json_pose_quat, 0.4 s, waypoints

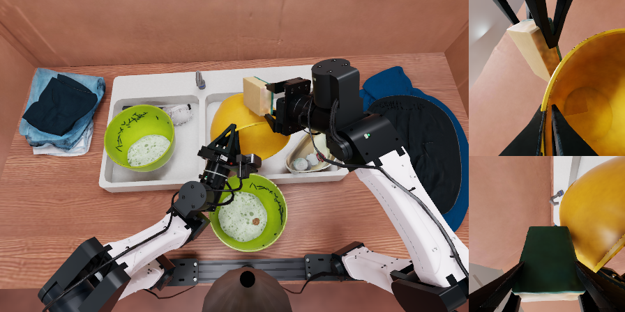R 344 -44 370, 62 60 -50, -63 1 -77, 55. L 306 33 306, 89 -39 23, 0 -50 -86, 6. Camera 3 19 887, 38 2 -93, -3 -100 -4
{"right": {"position": [0.344, -0.044, 0.370], "rotation": [0.492, -0.697, 0.514, -0.084], "gripper": 0.055}, "left": {"position": [0.306, 0.033, 0.306], "rotation": [0.262, -0.452, 0.424, -0.739], "gripper": 0.006}}

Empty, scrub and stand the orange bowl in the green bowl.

{"right": {"position": [0.292, -0.056, 0.359], "rotation": [0.505, -0.686, 0.514, -0.104], "gripper": 0.014}, "left": {"position": [0.307, 0.035, 0.306], "rotation": [0.266, -0.455, 0.423, -0.737], "gripper": 0.000}}
